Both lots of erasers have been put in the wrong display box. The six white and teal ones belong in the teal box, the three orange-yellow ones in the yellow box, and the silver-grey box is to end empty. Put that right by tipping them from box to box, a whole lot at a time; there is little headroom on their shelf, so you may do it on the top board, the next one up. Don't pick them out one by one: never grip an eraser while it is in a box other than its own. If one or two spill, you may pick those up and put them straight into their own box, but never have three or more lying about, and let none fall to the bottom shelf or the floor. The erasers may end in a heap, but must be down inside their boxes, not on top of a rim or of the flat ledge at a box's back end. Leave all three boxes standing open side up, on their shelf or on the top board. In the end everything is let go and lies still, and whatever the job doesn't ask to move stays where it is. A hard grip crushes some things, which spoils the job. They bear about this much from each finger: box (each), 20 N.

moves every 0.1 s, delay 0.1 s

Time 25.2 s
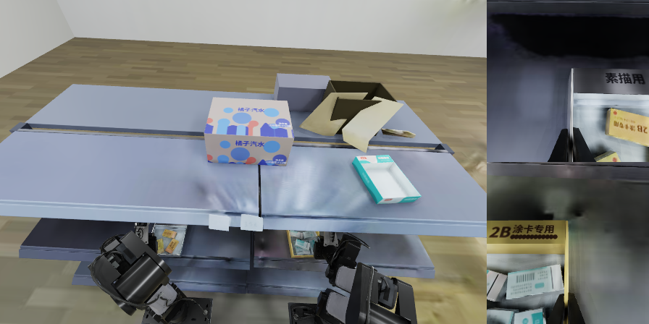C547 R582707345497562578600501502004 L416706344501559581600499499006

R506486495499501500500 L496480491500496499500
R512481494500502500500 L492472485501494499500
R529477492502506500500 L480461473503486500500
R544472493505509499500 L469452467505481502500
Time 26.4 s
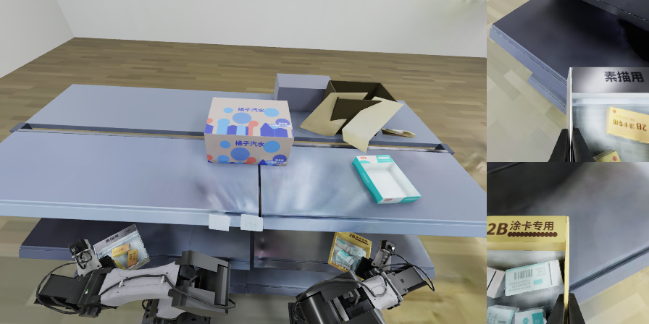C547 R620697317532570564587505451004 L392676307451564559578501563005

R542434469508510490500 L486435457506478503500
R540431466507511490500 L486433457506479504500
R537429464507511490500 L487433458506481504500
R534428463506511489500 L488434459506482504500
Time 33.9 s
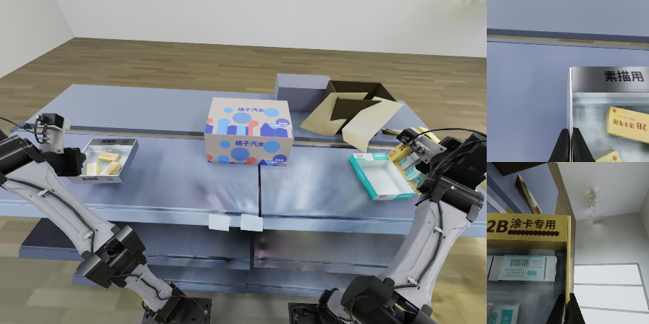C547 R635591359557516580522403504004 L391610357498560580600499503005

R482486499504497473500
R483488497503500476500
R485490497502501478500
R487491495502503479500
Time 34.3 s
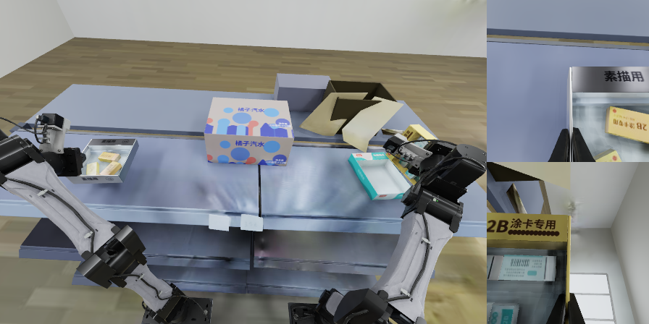C547 R629590360555503584503400502004 L391610357498560580600499503005

R489493493503504480500
R489494492503505481500
R488494491503505481500
R484494489504506481500
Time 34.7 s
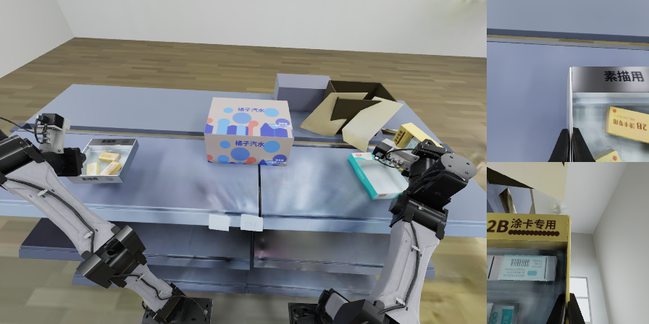C547 R624590360552492585486401499004 L391610357498560580600499503005

R479493486506506480500
R474492482510506479500
R471490478513507479500
R470489476516508478500
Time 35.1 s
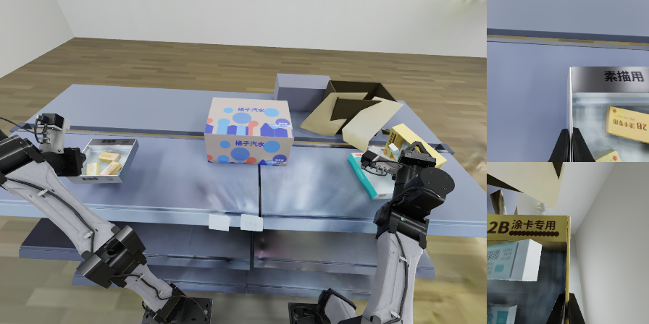C547 R614591358548476584466406492004 L391610357498560580600499503005

R472487475518509479500
R486481477515510485500
R498476480511510491500
R504470483508509496500
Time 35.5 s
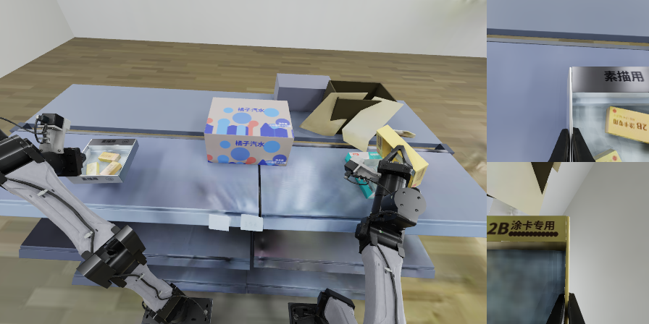C547 R605591356543462582452414484004 L391610357498560580600499503005

R506467484507508497500
R505468484507508498500
R506474486506507498500
R507485490503507500500
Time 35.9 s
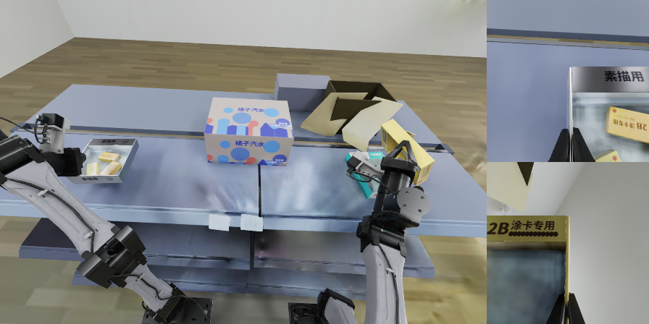C547 R605585354542457579449416481004 L391610357498560580600499503005

R507488491503507500500
R507488490503507500500
R507488491503507500500
R506489491503506500500
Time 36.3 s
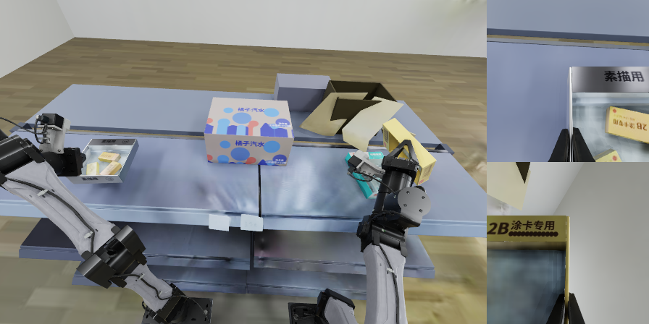C547 R605585354544456579449416482004 L391610357498560580600499503005

R504492493502504500500
R502497496
R501499498
hold
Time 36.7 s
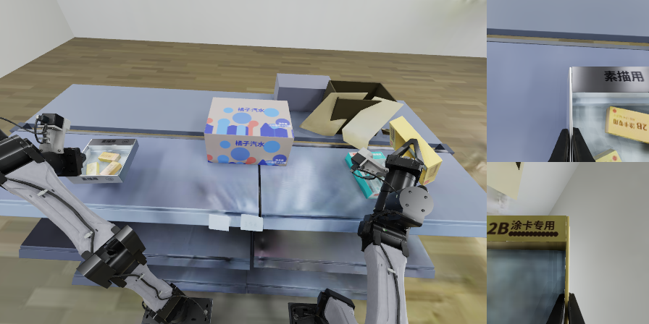C547 R607583352547455576448417483004 L391610357498560580600499503005

hold
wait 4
R503496501498499502500
R507492504496499505500
R517488509493498510500
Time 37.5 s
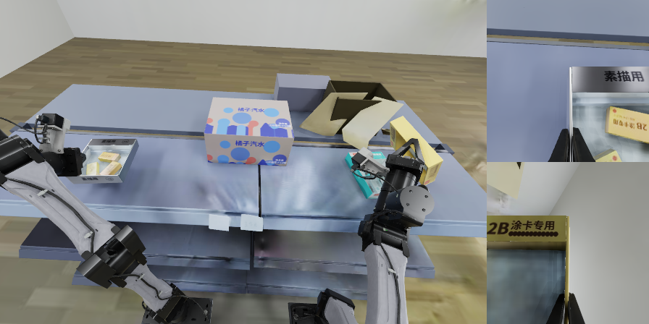C547 R607582352548455576448416483004 L391610357498560580600499503005

R527491515490497516500
R539504525485497522500
R544516532482495526500
R533529529481493533500
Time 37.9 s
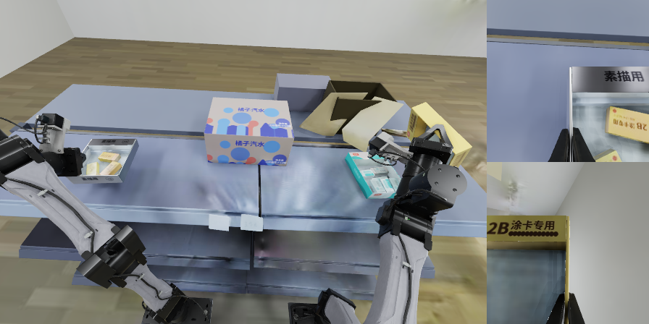C547 R616571353554463576456411488004 L391610357498560580600499503005

R520538522482491538500
R487538512486487535500
R465533506489486530500
R439533501490482531500
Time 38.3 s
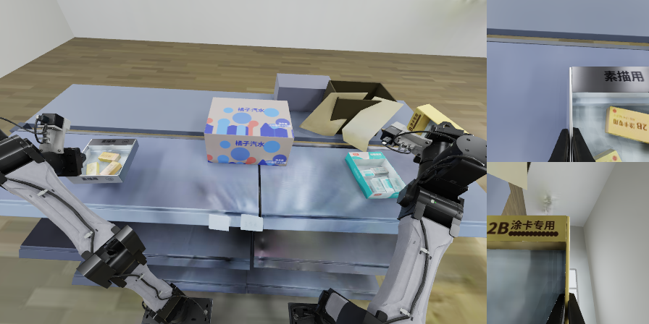C547 R619575357555492583487401499004 L391610357498560580600499503005

R419528494490480533500
R411524485489480534500
R413525480487482535500
R419532480482483535500
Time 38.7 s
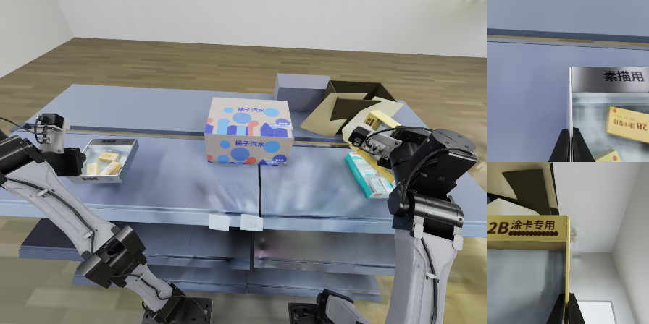C547 R592576356532507595511401504004 L391610357498560580600499503005

R422539482478483533500
R423543485474484531500
R422544488472485528500
R422543490471487525500
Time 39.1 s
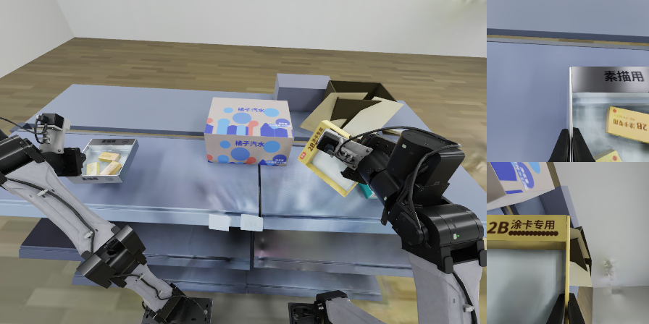C547 R557580347493527596538412528004 L391610357498560580600499503005

R421545495470489522500
R419544497471492520500
R418539498473494519500
R417537500474497518500
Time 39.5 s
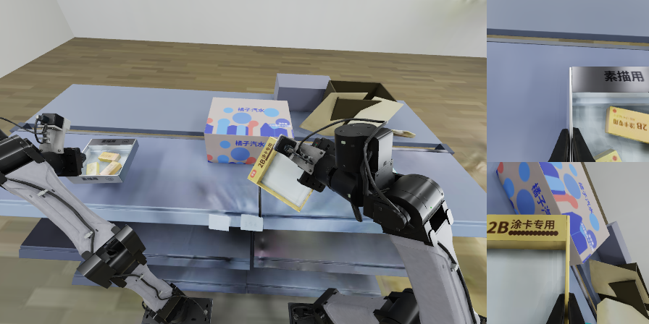C547 R527592345468549581544432558004 L391610357498560580600499503005

R417532501475499519500
R416533507475502519500
R413535511475503519500
R416537519475506520500
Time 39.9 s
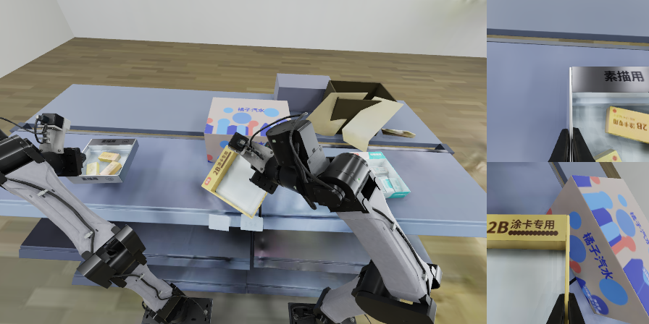C547 R501600347457559569552453572004 L391610357498560580600499503005

R418536525476508522500
R424536534478512524500
R426535540480515525500
R439529539483515523500
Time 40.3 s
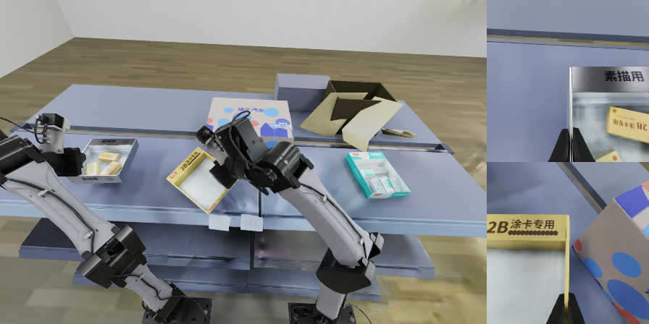C547 R480612357453565560565479573004 L391610357498560580600499503005

R450523537487514521500
R469519524491510516500
R480517515495506512500
R488517510497503509500
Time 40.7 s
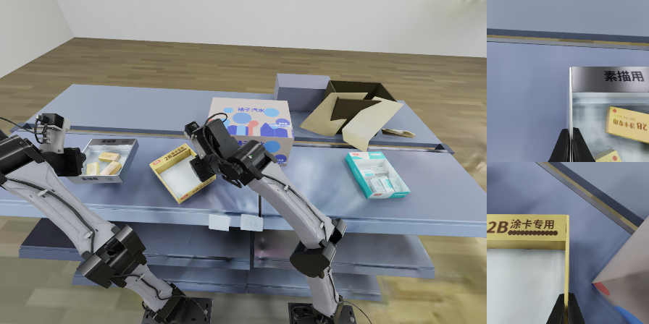C547 R469620365451564560574495567004 L391610357498560580600499503005

R492514506498502507500
R495502504500501507500
R496501503501501505500
R496501503500501504500
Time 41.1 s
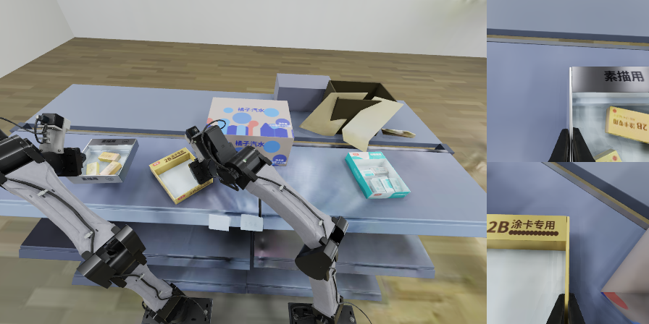C547 R468624366450564559575498566004 L391610357498560580600499503005

R497502502500501504500
R497502502499501503520
R497502502499501503520
R498502502499500503511
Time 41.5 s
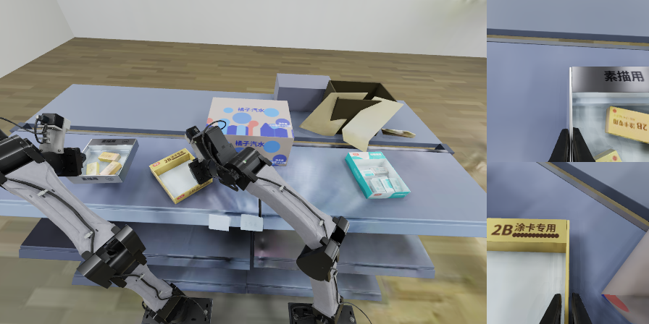C547 R467624366449563559575498566017 L391610357498560580600499503005

R498502502
R498503501
hold
hold
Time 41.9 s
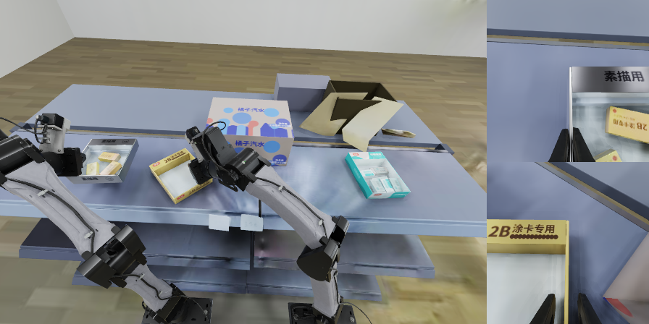C547 R467625366449562559576500565023 L391610357498560580600499503005

hold
R501488500
R501478500
R510468489
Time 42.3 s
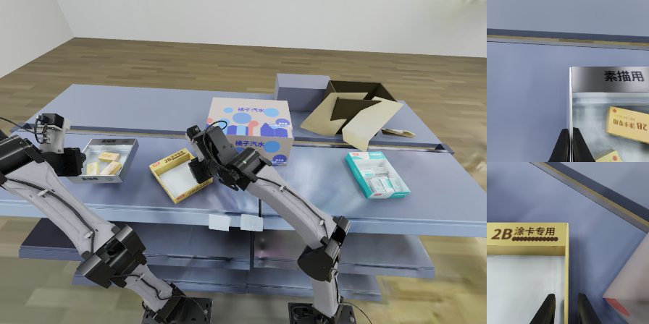C547 R467618366446558561575501566023 L391610357498560580600499503005

R518479480498500496500
R515509481494500490500
R510520487493500490500
R505514491495500493500
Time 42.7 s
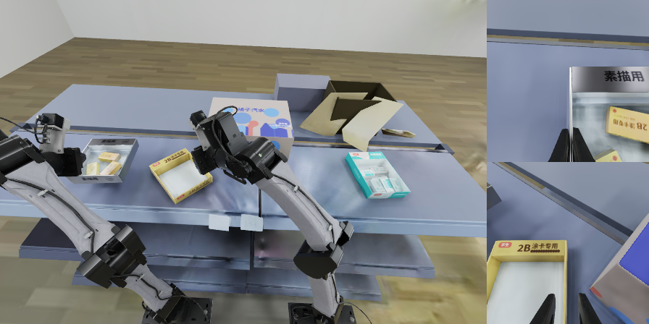C547 R471610364445557562576502565023 L391610357498560580600499503005

R502511493497500495500
R501508494498500495500
R500509495498500496500
R499507496499500496500
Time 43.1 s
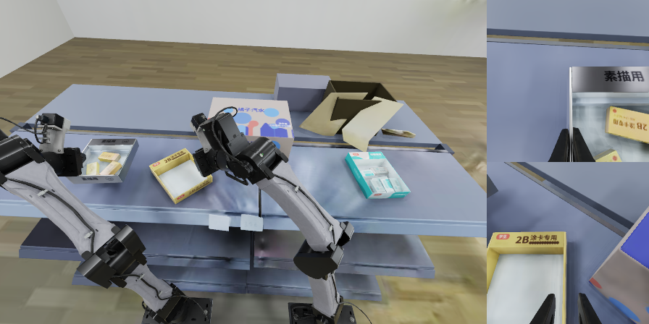C547 R472610362446559560576502566023 L391610357498560580600499503005

R498509500499500496500
R499508502499501497500
R498508504
R498509504
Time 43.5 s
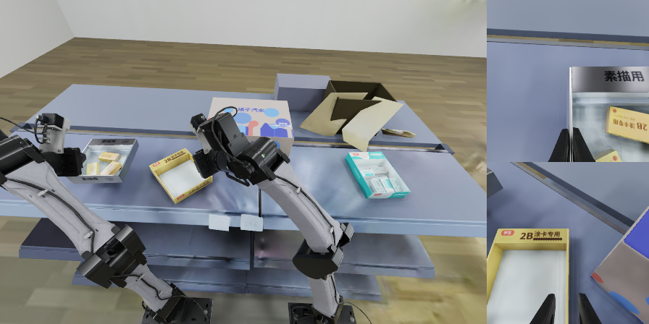C547 R472610361447560560575502566023 L391610357498560580600499503005

R497507503
R498504502
hold
R500498500
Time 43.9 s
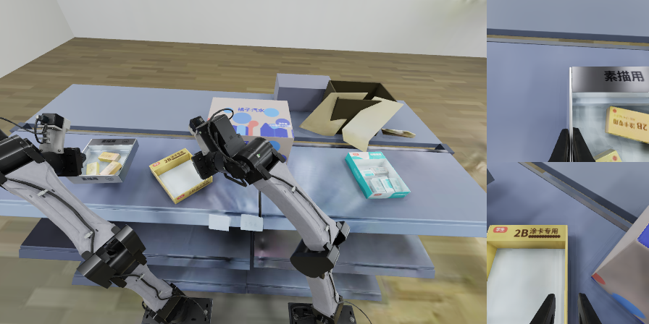C547 R472613361449562559576501565023 L391610357498560580600499503005

R500497500
R500497500
R500497500
R500498500
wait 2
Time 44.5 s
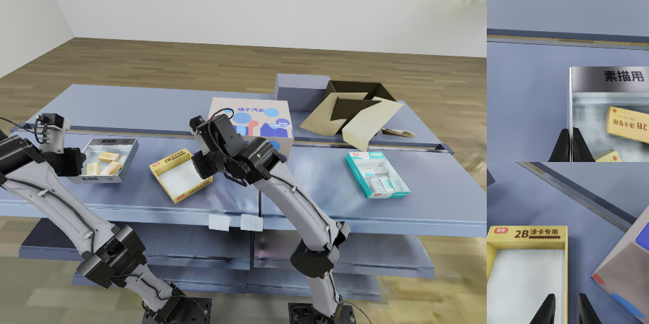C547 R472613361449562559576501565023 L391610357498560580600499503005

R508498500500501500500 L505500503500502500500
R517496499499503500500 L511500507500504500500
R534493497498506499500 L521499513500508499500
R550485494498508500500 L531500519500511499500
R574477491499513501500 L543499524500516500500
R588473489499516501500 L550499528501519500500
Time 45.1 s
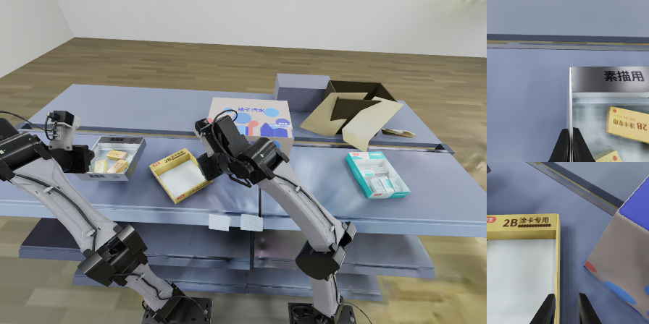C547 R478614361453565559578501562023 L397610361504560580600498496005

R594476486499517501500 L549497526501520505500
R593482486498518501500 L543495523502518509500
R592493485497518499500 L527484513504512519500
R590497484497518499500 L512473504506505527500
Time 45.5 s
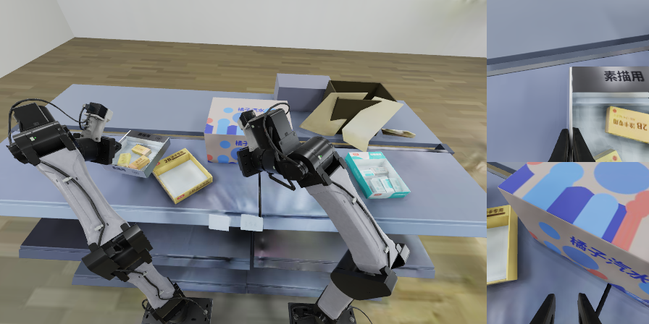C547 R506605358462564567588503547023 L413610369518560578597502475005

R588499482498519499500 L502466499509501533500
R587499479498519499500 L498462499510499535500
R586499477499520500500 L503459503512501539500
R585501475500521499500 L507461508513503541500
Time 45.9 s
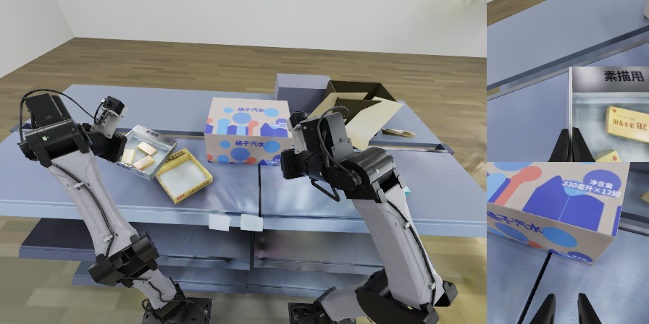C547 R539602353481563575598503522023 L419601367506558581590531471005

R582504473500521499500 L516463515516508544500
R578504471500520499500 L522464520518513545500
R575504471501521498500 L526464523522518546500
R572505470501522497500 L528463524526521546500
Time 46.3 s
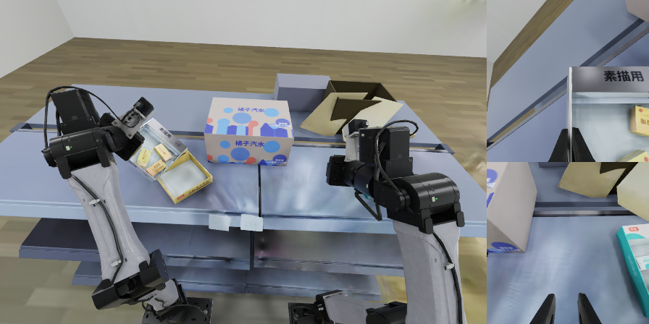C547 R566601346504561579600503493023 L430596369502550587570561463005

R561506473501519497500 L526467519530520543500
R553505476501517498500 L526468514532519541500
R536503483501511498500 L522469508532516536500
R526501489502507498500 L522471506531514532500
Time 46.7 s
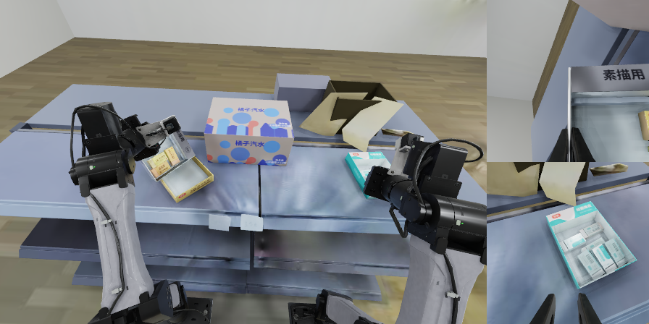C547 R593602335532561573591501459023 L442593370511530595531590468005

R510499496 L516477505528510527500
R501498499503497499500 L513481505525506523500
R496496501503495499500 L509485504522503520500
R495496501503495499500 L507487503519500518500
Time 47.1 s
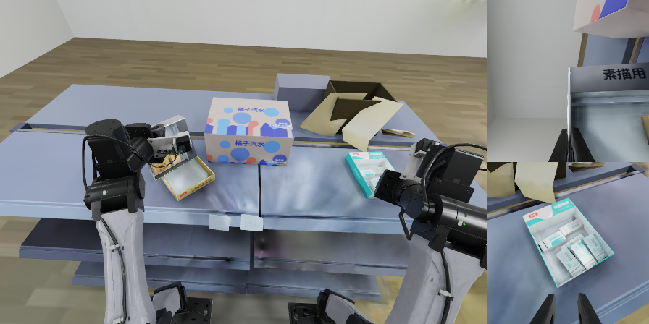C547 R596603334534561571590501456023 L448591368517511598508599487005

R496496501503496498500 L506487501518498516500
R496496501503496498500 L504488500517497515500
R497497500503497499500 L503490499516496514500
R498497500502498499500 L502491498515495514500
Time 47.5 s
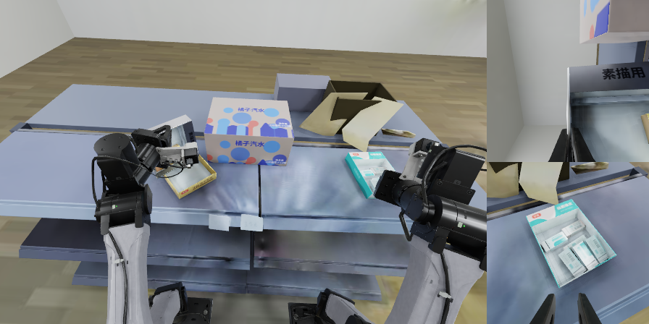C547 R595603334533560573591501459023 L452590366521501598497600500005

L502492498515495513500
L502493497515494513500
L503493494516494512500
L504492490518493512500
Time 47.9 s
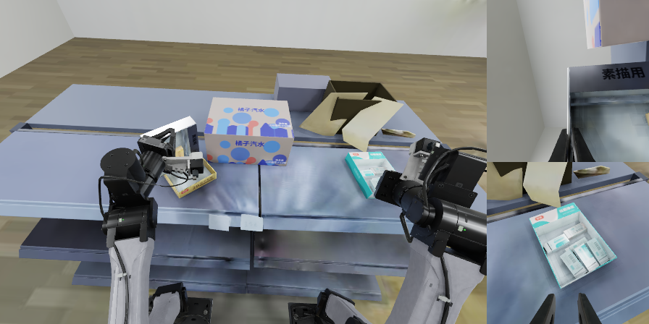C547 R595602334532559574592500460023 L456590362522491597486598512005

L505492485521493510500
L506490480524493509500
L507490477526492508500
L506490476526491506500
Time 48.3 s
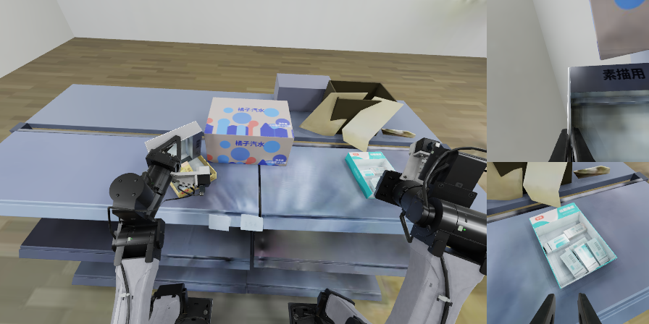C547 R595602334532559574592500460023 L461591354525473593474591533005

L500484485520491503500
L493477493514491501500
L487470499510491499500
L488467500508492498500
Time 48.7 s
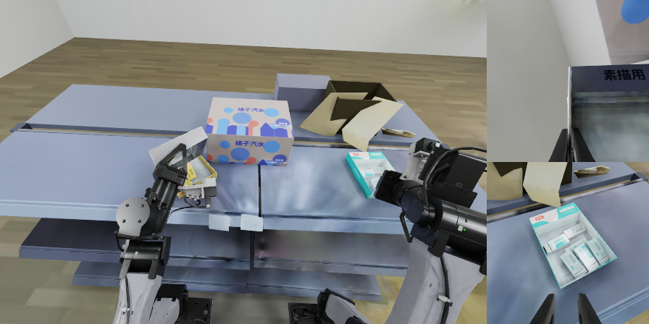C547 R595602334532559574592500460023 L464590350525463589470585543005

L487465504505493497500
L485467508501493496500
L480473519493494494500
L476480529485496492500
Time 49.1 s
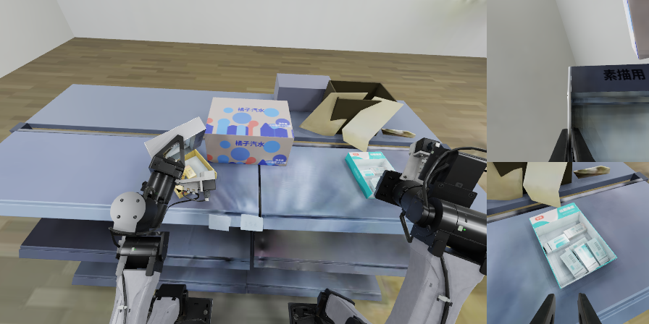C547 R595602334532559574592500460023 L463582350524460589470584546005

L473488541477498488500
L474498548471500484500
L469507541469499478500
L463514530469497473500
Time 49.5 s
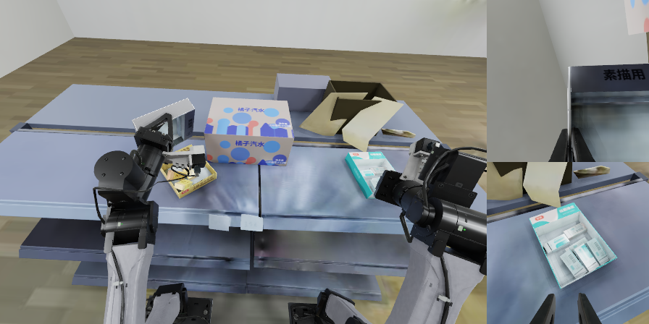C547 R595602334532559574592500460023 L456575360519476595476593528005

L448520516470492463500
L439518506471489455500
L432519501473486448500
L431525502474485443500
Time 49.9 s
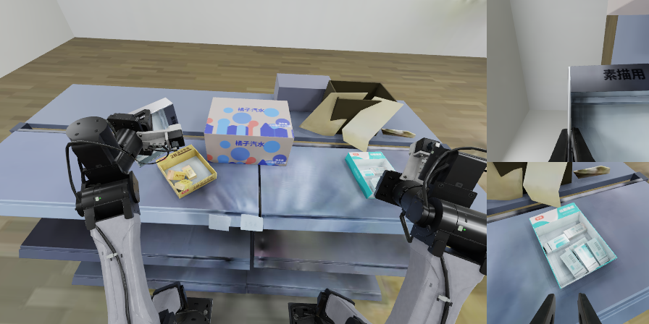C547 R595602334532559574592500460023 L436577365504503600511599497005

L432537503475485439500
L433544502476484437500
L434555500476483437500
L436561498477482438500
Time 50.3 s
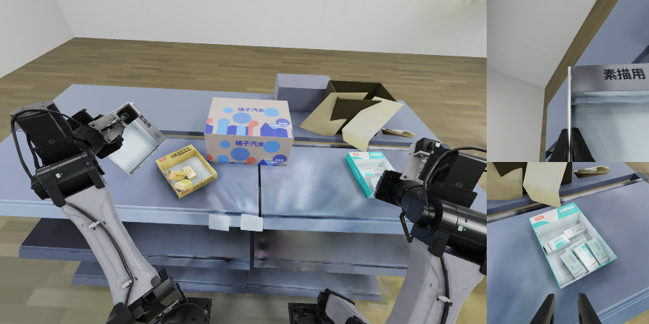C547 R595602334532559574592500460023 L416585365495524597557580483005

L441571495477481439500
L444577492477481441500
L456572491480483449500
L466562491483485457500
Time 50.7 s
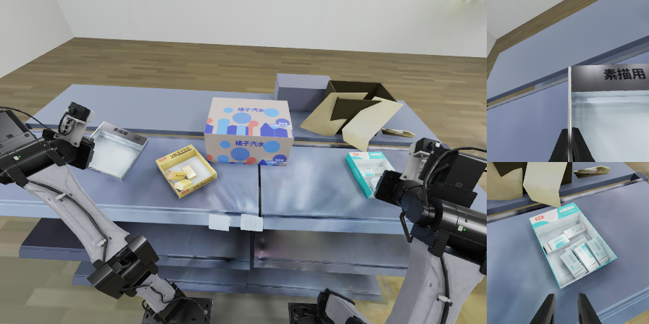C547 R595602334532559574592500460023 L395604364497548588593533485005

L482547493488490470500
L491534496493494481500
L496525499496497489500
L496525500497498492500
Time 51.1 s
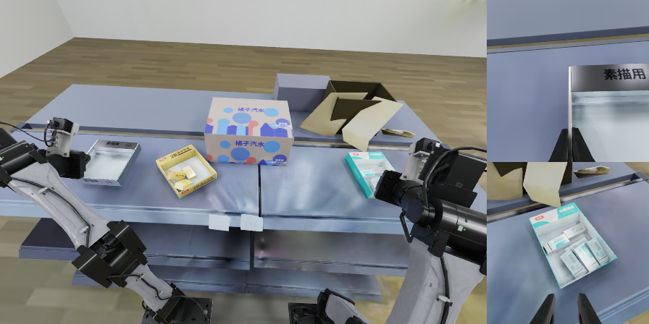C547 R595602334532559574592500460023 L389619362505559580600502493005

L496515500499498496500
L495507501
L495499501
L495498501
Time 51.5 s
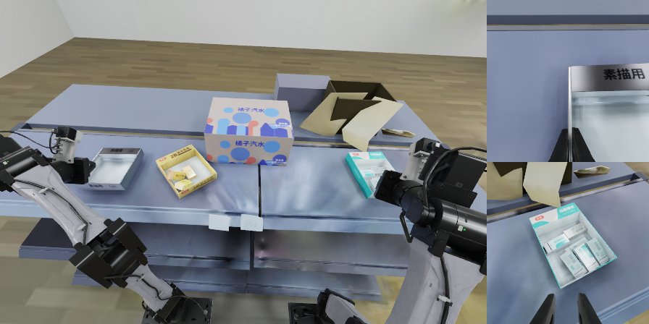C547 R595602334532559574592500460023 L390623361507561579600497493005

L495498501501498501519
L495499501501498501519
L495499501501498501511
L495499501
